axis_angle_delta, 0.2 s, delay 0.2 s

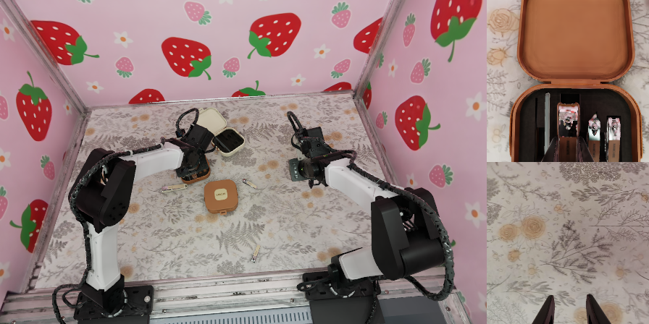R 331 -243 92, 52 5 -85, 9 -100 0, 30. L 412 113 30, 46 14 -88, 29 -96 -1, 17. Camera -136 -45 849, 56 -2 -83, -7 -100 -2

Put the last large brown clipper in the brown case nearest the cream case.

right position: 0.0 0.0 0.0; rotation: -0.36 0.46 0.81 0.1; gripper: 3.0
left position: 0.1 0.0 0.5; rotation: -0.69 -0.68 -0.23 0.8; gripper: 1.2
